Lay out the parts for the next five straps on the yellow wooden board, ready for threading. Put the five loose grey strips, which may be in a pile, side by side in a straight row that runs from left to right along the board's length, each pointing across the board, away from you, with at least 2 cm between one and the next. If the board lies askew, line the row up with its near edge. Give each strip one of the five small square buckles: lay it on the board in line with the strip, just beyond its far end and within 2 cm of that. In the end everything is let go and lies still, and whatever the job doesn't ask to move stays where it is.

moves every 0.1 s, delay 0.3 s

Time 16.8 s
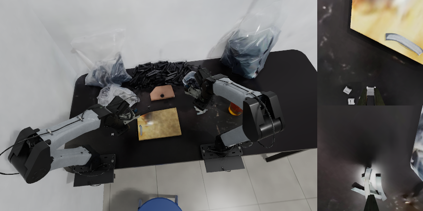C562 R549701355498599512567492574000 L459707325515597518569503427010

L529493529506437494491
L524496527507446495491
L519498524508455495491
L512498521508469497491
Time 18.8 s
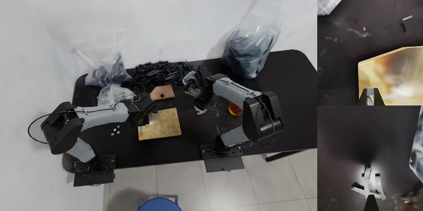C562 R549701355498599512567492574000 L474709336499595530600499508010

L498508498498500502491
L498509497497500502491
L498507498498500502516
L499504498499500501516
L500501499499500500512
hold
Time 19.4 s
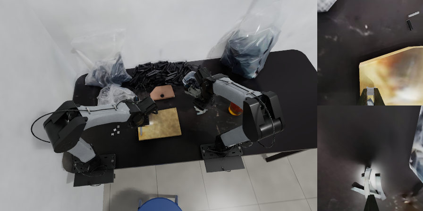C562 R549701355498599512567492574000 L473712336496596528600502508013

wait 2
R500500500500499500520 L502493501502500498500
R500500500500500500520 L503485503504500495500
R501501497497500499513 L505476504506500493500
R502501496495500498500 L506468505508501491500
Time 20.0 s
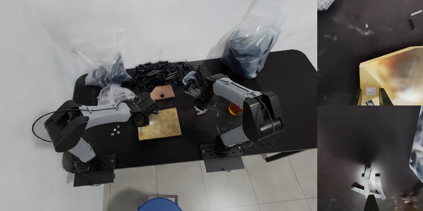C562 R549701355498599512567492574007 L473712336496596528600502508025

R502504495494500497500 L498473501506508494500
R502510495492499497500 L490480497503516498500
R502516495493500497500 L477489490501530503500
R501520497495500498500 L465498484499541506500
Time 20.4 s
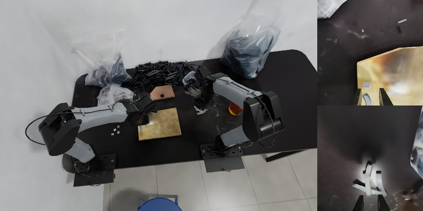C562 R549700355499600510567493574020 L475705337504594534600494507025

R501522497497500499500 L460503480498549508500
R502525496 L462504478498555508500
R504526490496500498500 L464505477499558507500
R504524489495500498500 L466505476500560506500
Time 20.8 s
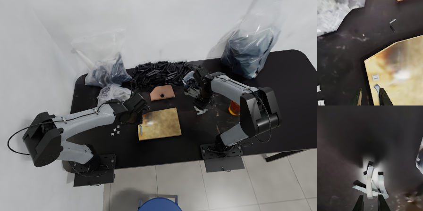C562 R548703356500600507566495574020 L467701335511594534597496478025

R504519490495500498500 L467505475501561505500
R504515490495500498500 L469505475502562504500
R504513490496500498500 L471509476504563503500
R504512491496500498500 L472512477505564502500
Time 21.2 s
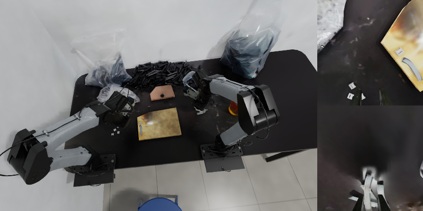C562 R549707356500600507566495575020 L451701330519595524571504429025

R503512491496500498500 L476517477505559501500
R503512491496500499500 L480520479505555499500
R503510492497500499500 L490522483504542497500
R501506496 L498524485502530497500
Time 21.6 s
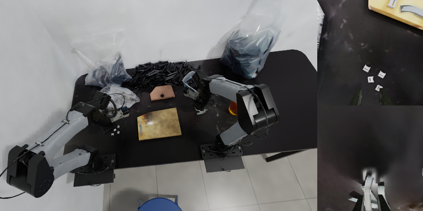C562 R549708355501600505566496575020 L438704326524596515526509404025

R500502499 L504522488501519496500
L504518490500510496500
L504512491499505496500
L504509492498503496500
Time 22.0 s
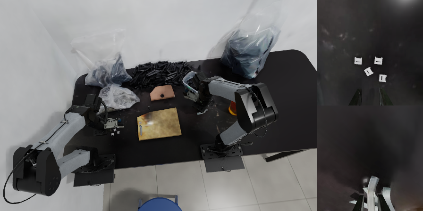C562 R549710353501600503566497575020 L435710324526596511498511401025

L504507493498502496500
L504506492498502496500
L504505492499501496500
L504505492499501496500
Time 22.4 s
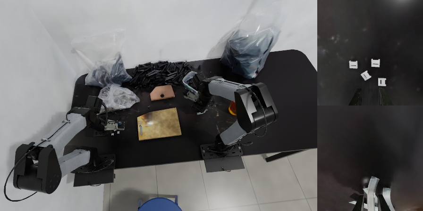C562 R549710353501600503566497575020 L435711323527596510495511401025

L504503495499501496500
L503500498
L502500500
hold
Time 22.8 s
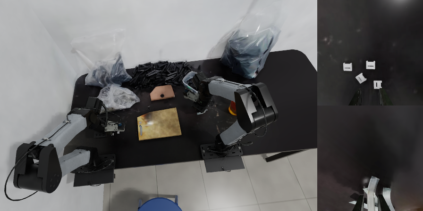C562 R549710353502600503566497575020 L436713322529595508495510401025

hold
hold
hold
R500500500500500500481
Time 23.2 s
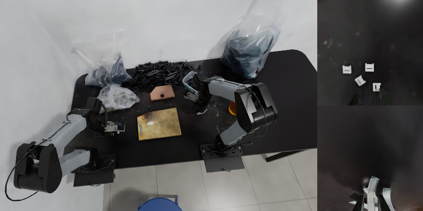C562 R549710353502600503566497575020 L436713321531595508495510401025

R500500500500500500481
R500500500500500500492
R500500500500500500492
R500500500500500500493
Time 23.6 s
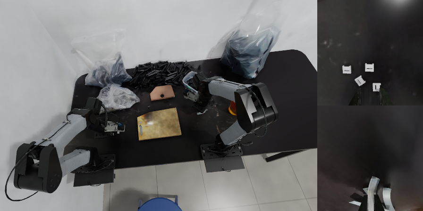C562 R549710353501600503566497575009 L436713321531595508495510401025

R499495502502500501493
R498489504505500502493
R497482506507500503493
R496475508509500504493
R484474500507504503493
R473475492504508502493
R453479483501515501493
R439482480501523502493
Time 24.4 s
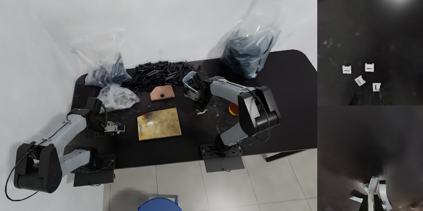C562 R548706354500600509566494574009 L436713321531595508495510401025

R431486476500529502493
R431492472498533502493
R430493471498536502493
R429493470498536502493
